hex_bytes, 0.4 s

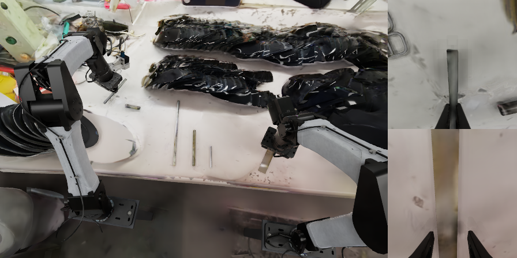R 271 710 244, 13 98 12, 87 -5 -49, 44. L -321 699 480, 0 100 1, 85 1 -53, 9. Camera 733, -1 91 41, 100 1 0

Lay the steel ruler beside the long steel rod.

7FA8168128017F8807859800800800800800800FFF
